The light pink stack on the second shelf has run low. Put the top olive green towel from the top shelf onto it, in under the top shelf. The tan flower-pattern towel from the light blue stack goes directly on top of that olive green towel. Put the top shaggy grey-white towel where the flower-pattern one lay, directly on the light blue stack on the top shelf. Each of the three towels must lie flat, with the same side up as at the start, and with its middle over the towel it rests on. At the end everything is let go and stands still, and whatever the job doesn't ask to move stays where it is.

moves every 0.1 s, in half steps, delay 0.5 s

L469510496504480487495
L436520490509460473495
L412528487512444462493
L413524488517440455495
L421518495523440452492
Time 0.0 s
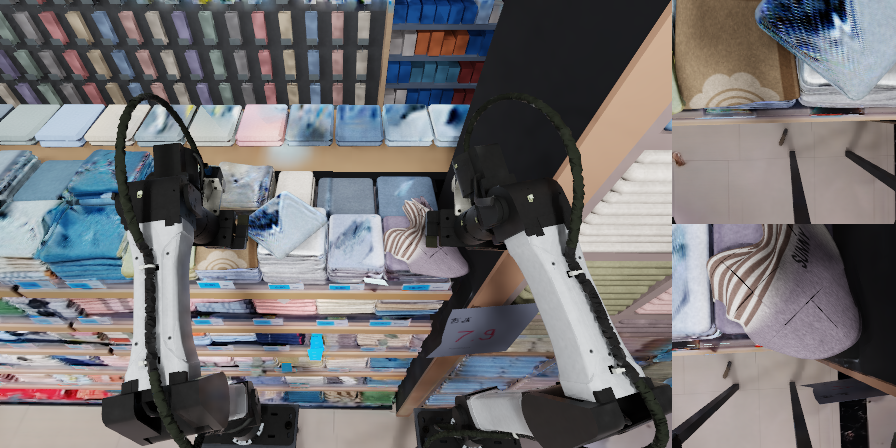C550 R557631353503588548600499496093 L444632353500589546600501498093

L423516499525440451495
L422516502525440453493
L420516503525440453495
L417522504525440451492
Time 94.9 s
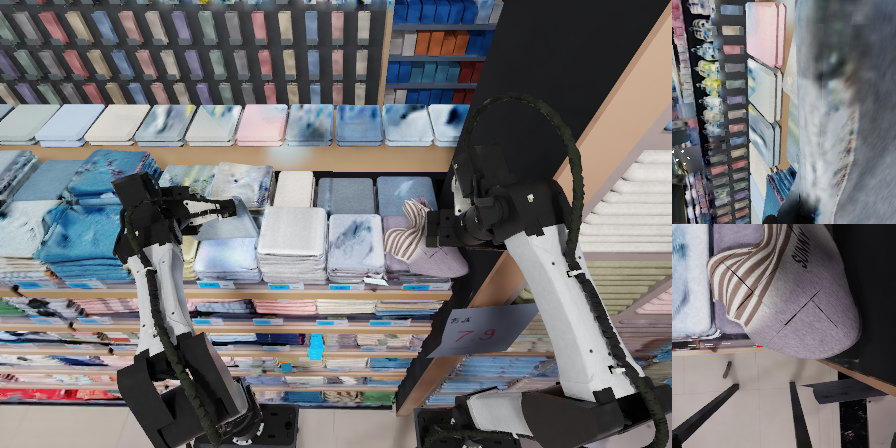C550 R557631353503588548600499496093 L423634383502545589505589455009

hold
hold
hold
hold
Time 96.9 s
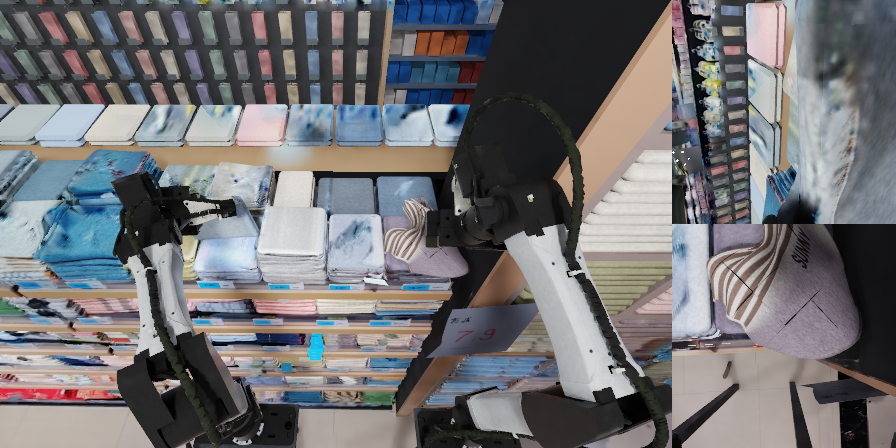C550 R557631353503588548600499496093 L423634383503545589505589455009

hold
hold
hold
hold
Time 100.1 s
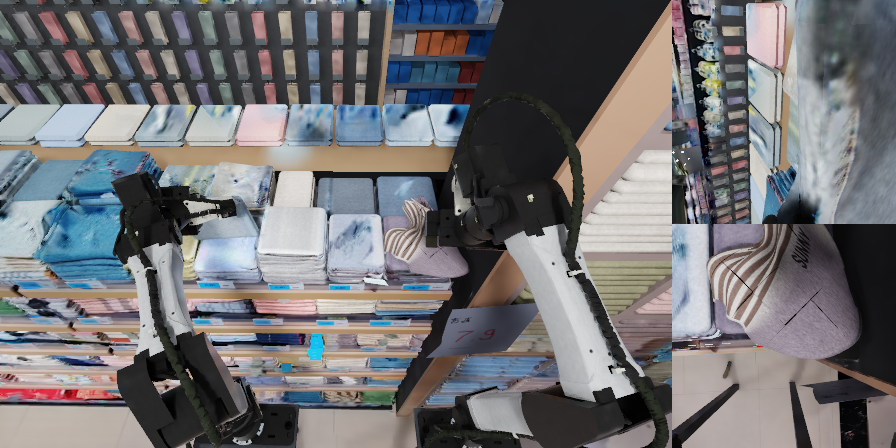C550 R557631353503588548600499496093 L423634384503545589505589455009

L494550505495498512492
L492554463498498510492
L494558440500498509492
L496548439501498506492
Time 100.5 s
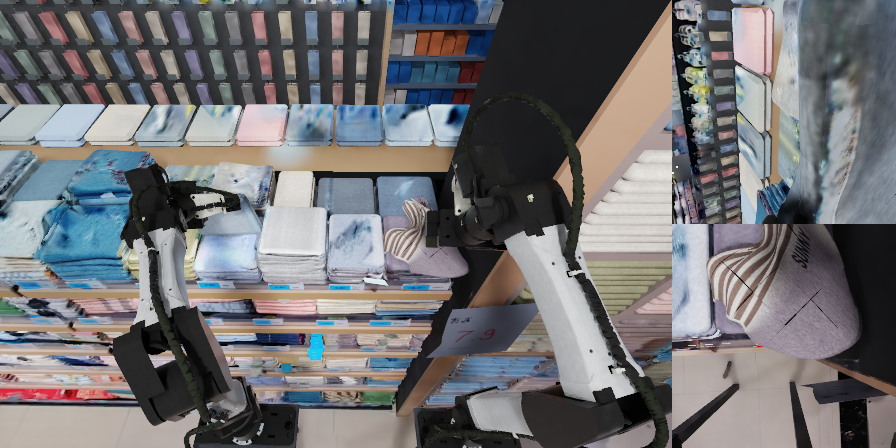C550 R557631353503588548600499496093 L424640393505551586504586449009

L495556437
L498558438
L499550445
L500552448
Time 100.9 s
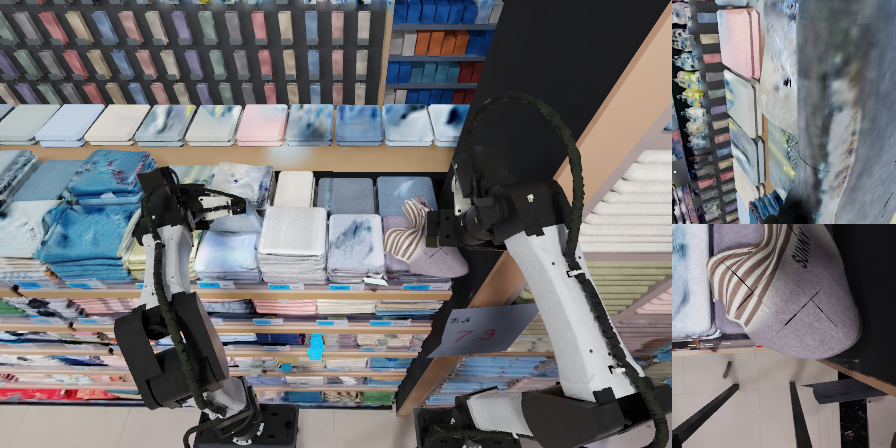C550 R557631353503588548600499496093 L424647392504552585501585448009

L500558453508504503492
L501556459508502503492
L501562463511502503492
L502552474514504506492
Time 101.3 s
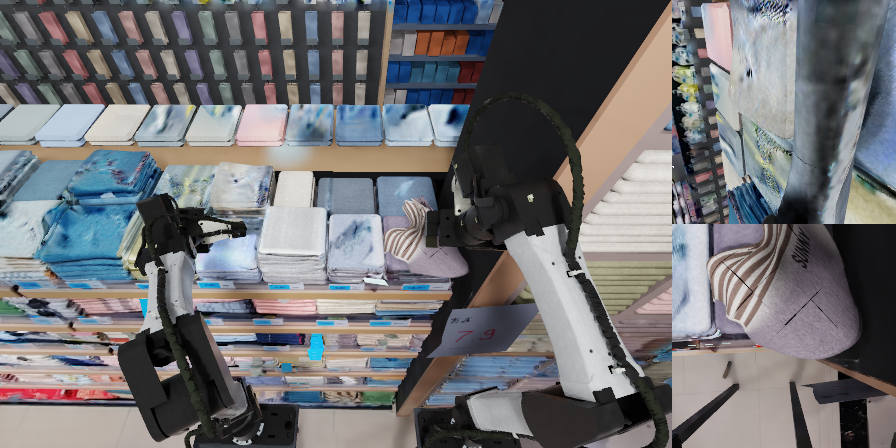C550 R557631353503588548600499496093 L423656381502554584502584446009

L502546477516504505492
L501540484512504505492
L502532490512502505492
L501532493507502505492
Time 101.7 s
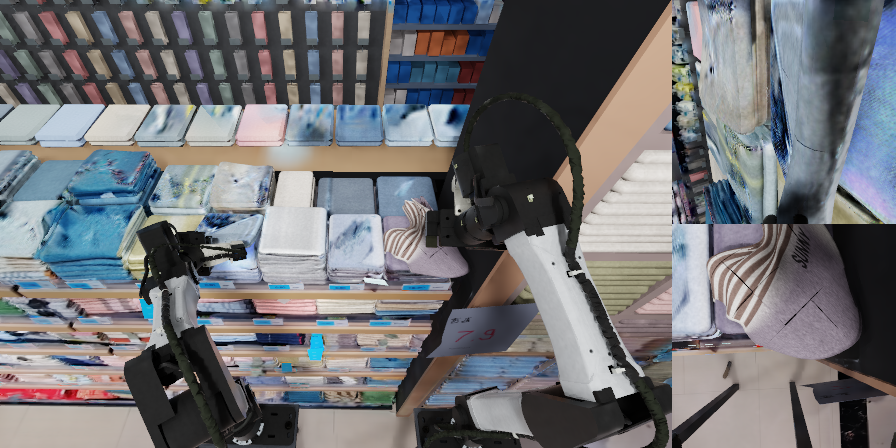C550 R557631353503588548600499496093 L423666375502552585503585448009

L502536490
L500534491
L500534491
L502538490
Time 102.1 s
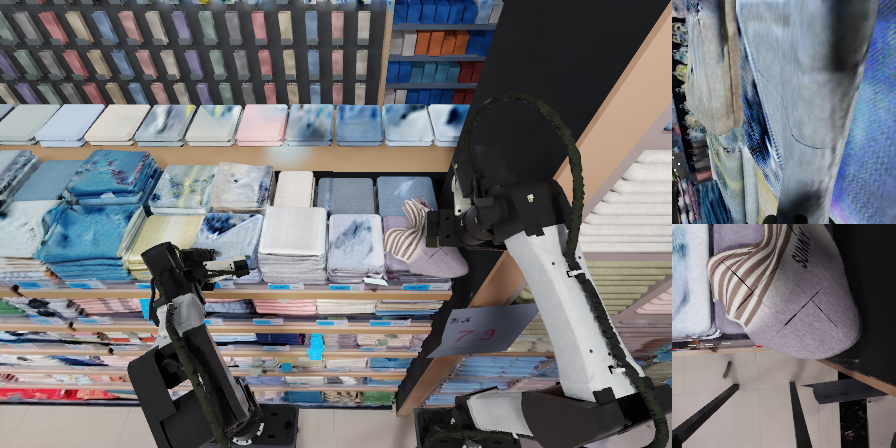C550 R557631353503588548600499496093 L423672372502547588501588453009

L501540488
L503540487
L503538487
L503534487
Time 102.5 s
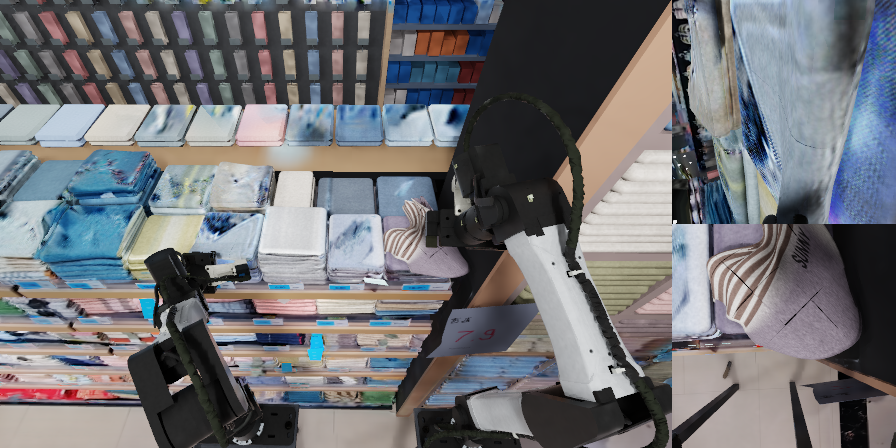C550 R557631353503588548600499496093 L423675372502545589500589455009

L503528487
L503524487
L502524486
L503526485
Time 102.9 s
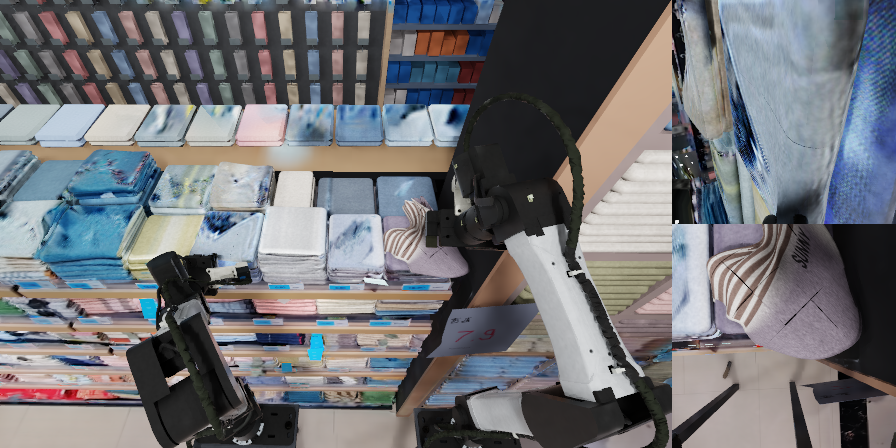C550 R557631353503588548600499496093 L423678372502545589500589455009

L503526485
L503524487
L501514493
L502510495
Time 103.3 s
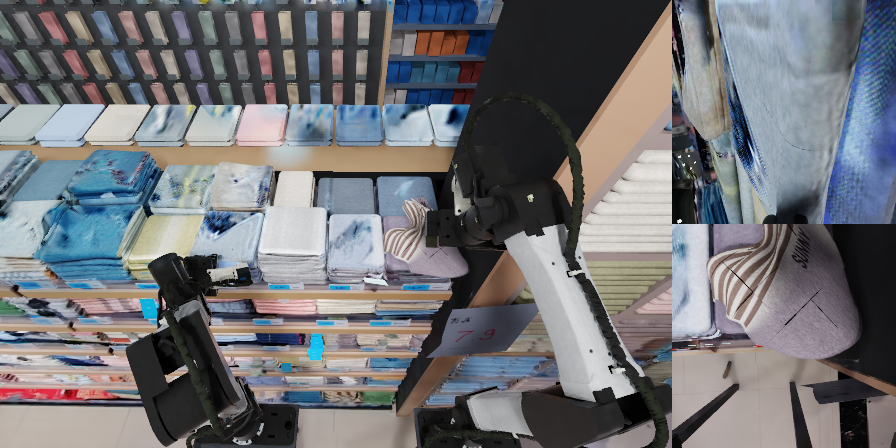C550 R557631353503588548600499496093 L423678373502544590499590456009

L502510495
L500508496
L501506497
hold
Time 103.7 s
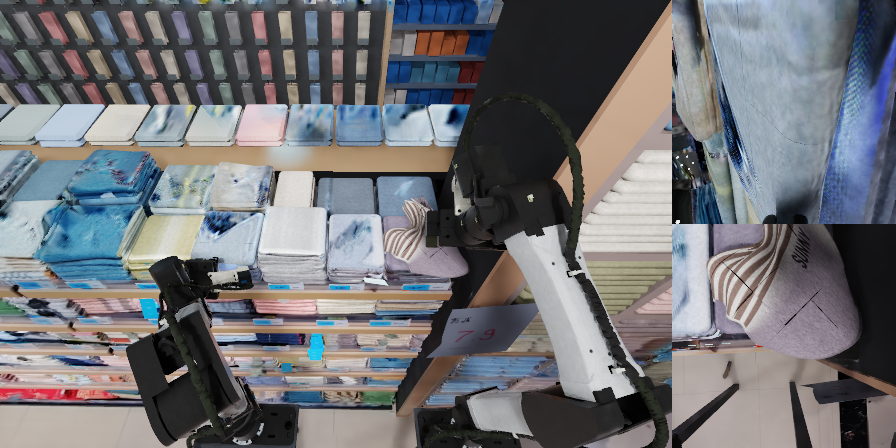C550 R557631353503588548600499496093 L423680371502545589499589455009

hold
hold
hold
L500500500499500498514
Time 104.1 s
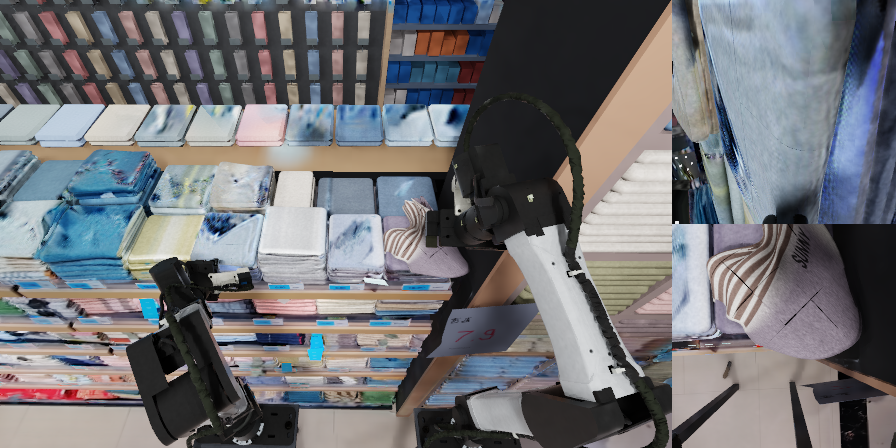C550 R557631353503588548600499496093 L424681371502546589499589454009

L501498502499500498509
L500496504499500498524
L499492507500500500516
L499480489503500501513
L498468470
L496446448499502503500
L502432434492504502500
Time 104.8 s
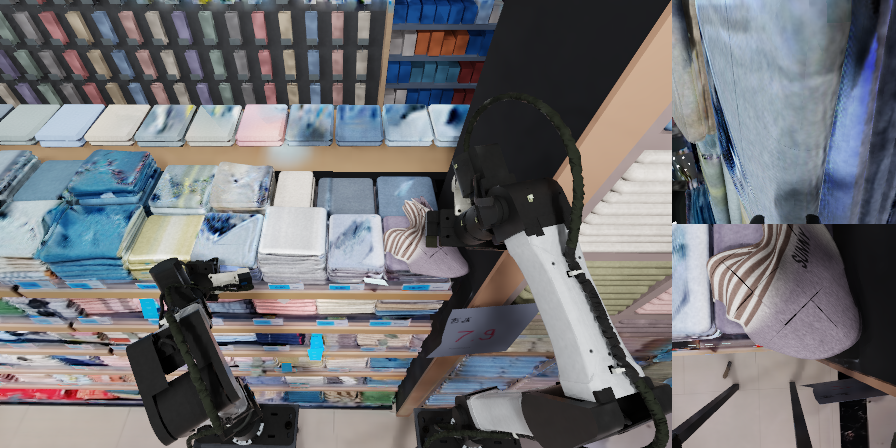C550 R557631353503588548600499496093 L424682371503547588500588453025

L510416427476510501500
L514402426463514499500
L518434443467514497500
L527482457474512493500
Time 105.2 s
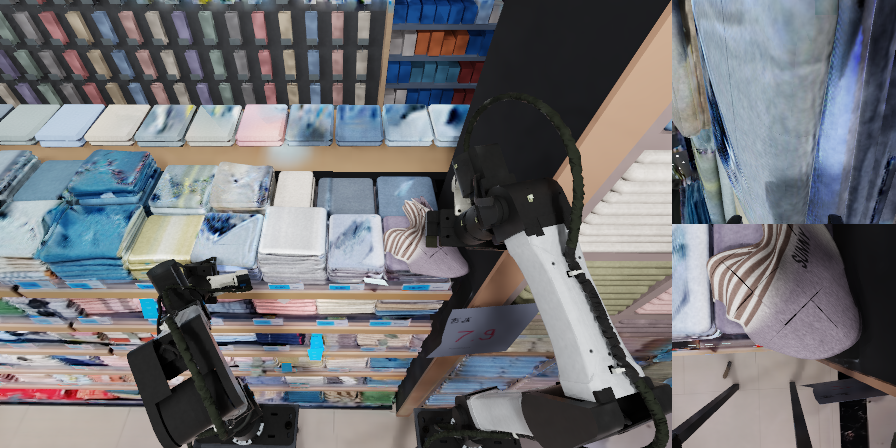C550 R557631353503588548600499496093 L422679367501547588501588453037

L528526468478512489500
L519518479487510493500
L507500492496508497500
L500490500503506501500
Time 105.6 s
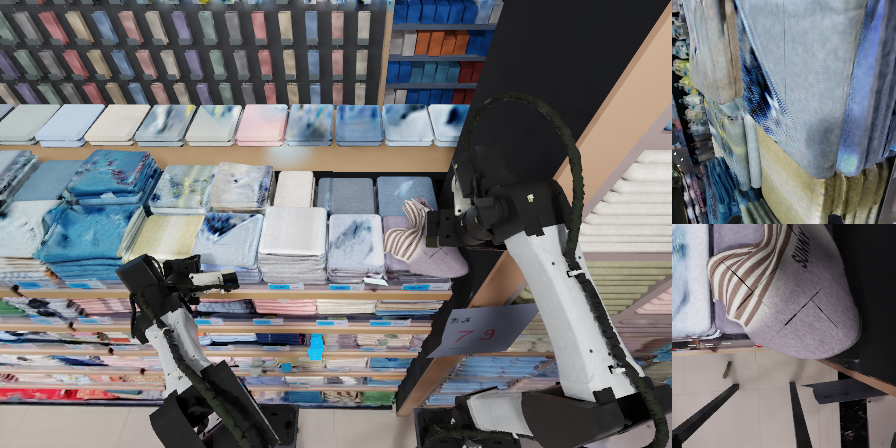C550 R557631353503588548600499496093 L420661359498553585497585447037

L496484505505506504500
L494482505506504504500
L494484505505504504500
L491484505505504504500
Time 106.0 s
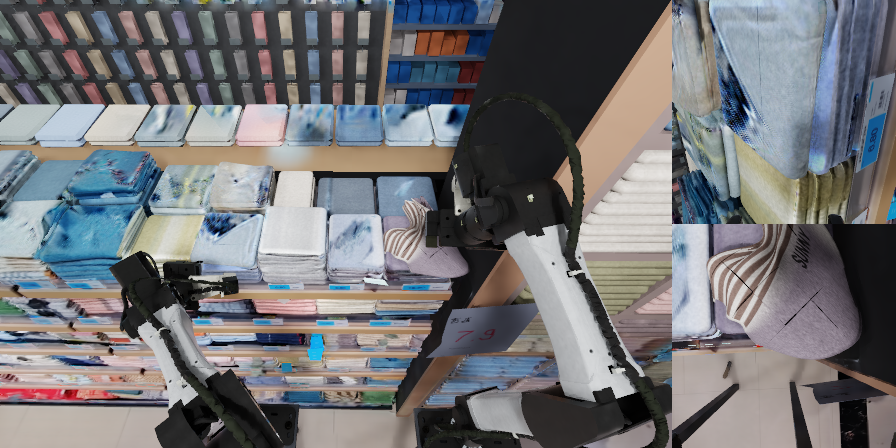C550 R557631353503588548600499496093 L424666354505562578500578437037

L493486504505504504500
L493488504505504504500
L494492501
L496496500
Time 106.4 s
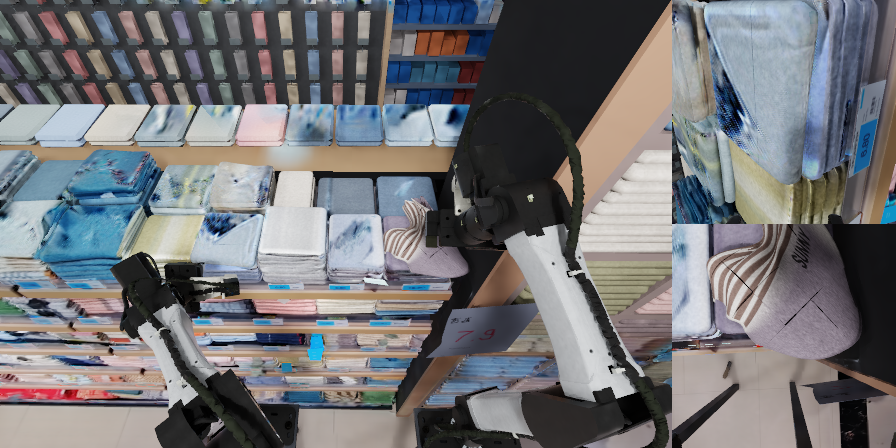C550 R557631353503588548600499496093 L424666354505562578500578437037

hold
hold
hold
hold
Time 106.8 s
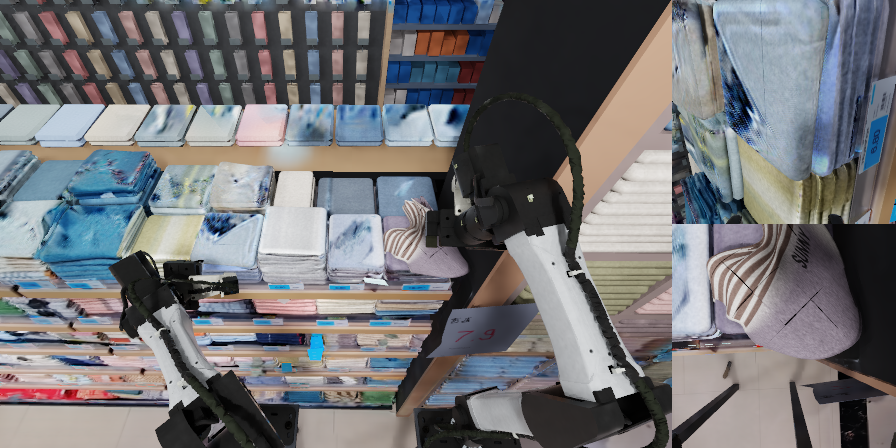C550 R557631353503588548600499496093 L424664355504561579499579439037

hold
hold
hold
hold
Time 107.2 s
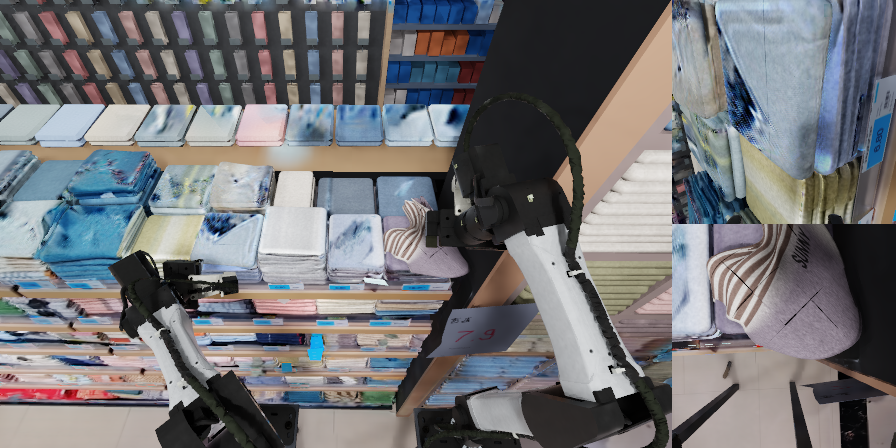C550 R557631353503588548600499496093 L423664355504561579499580439037

hold
hold
hold
hold
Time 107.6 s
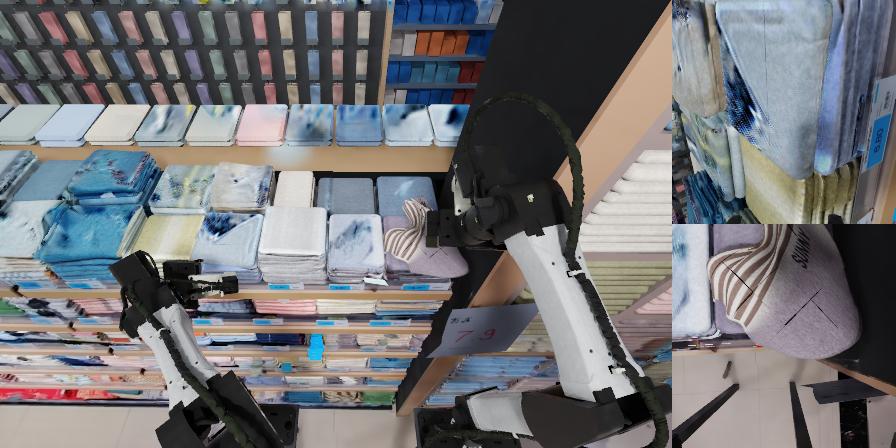C550 R557631353503588548600499496093 L423664355504561579499580439037

hold
hold
hold
hold
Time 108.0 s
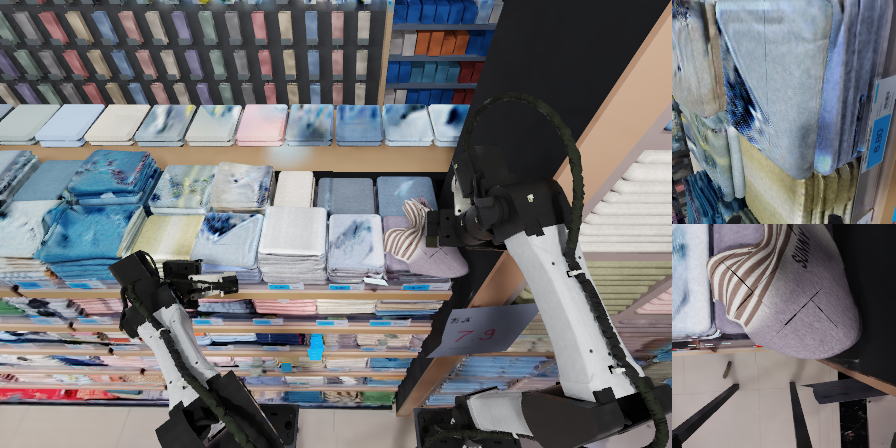C550 R557631353503588548600499496093 L423664355504561579499580439037

hold
hold
hold
